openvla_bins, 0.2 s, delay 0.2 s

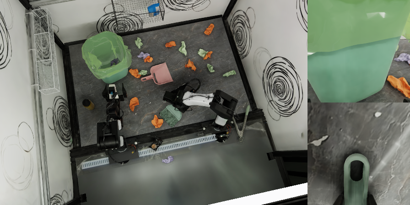R 174 20 1378, 13 14 98, 70 69 -19, 22. L -232 -98 1283, -8 -92 38, 100 -8 2, 92. Camera 1350, 1 -25 -97

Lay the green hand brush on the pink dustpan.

126 119 96 129 126 129 0 128 128 128 128 128 128 255
